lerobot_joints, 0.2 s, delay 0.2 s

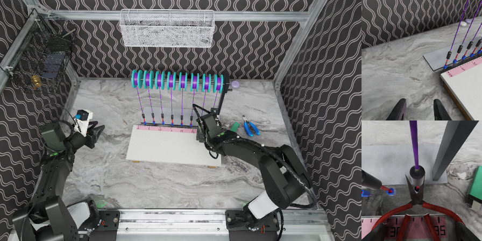R joints 33 90 49 -13 24 30, 354 -163 84, 66 -7 -75, -10 -99 0, 77. L joints 21 62 30 0 47 24, 322 298 182, 81 -45 -37, -49 -87 0, 32. Camera -138 -21 921, 55 -1 -83, 0 -100 1
{"right_j1.pos": 33.1, "right_j2.pos": 89.7, "right_j3.pos": 48.7, "right_j4.pos": -13.4, "right_j5.pos": 24.1, "right_j6.pos": 30.4, "right_grip.pos": 86, "left_j1.pos": 20.7, "left_j2.pos": 61.5, "left_j3.pos": 30.5, "left_j4.pos": -0.2, "left_j5.pos": 47.2, "left_j6.pos": 24.1, "left_grip.pos": 35}

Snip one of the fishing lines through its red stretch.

{"right_j1.pos": 32.6, "right_j2.pos": 91.2, "right_j3.pos": 48.3, "right_j4.pos": -13.5, "right_j5.pos": 21.9, "right_j6.pos": 29.6, "right_grip.pos": 86, "left_j1.pos": 20.7, "left_j2.pos": 61.5, "left_j3.pos": 30.5, "left_j4.pos": -0.2, "left_j5.pos": 47.2, "left_j6.pos": 24.1, "left_grip.pos": 35}
